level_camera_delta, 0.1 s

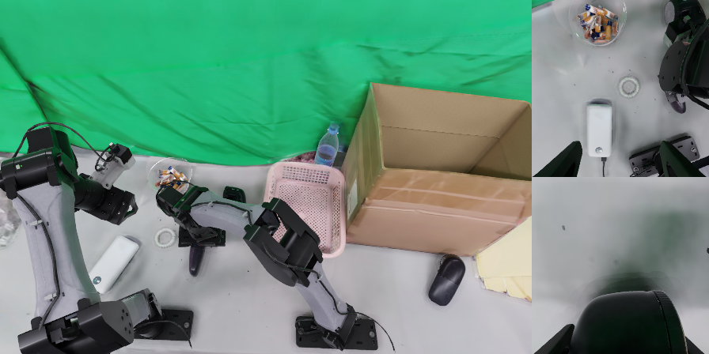R -153 846 337, -3 100 9, 100 3 4, 76. L -310 618 330, 15 93 33, 92 -1 -40, 70. Camera 877, 2 84 55, 100 -2 0

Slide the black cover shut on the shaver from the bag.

R503500499499500498459 L500500500500500500499
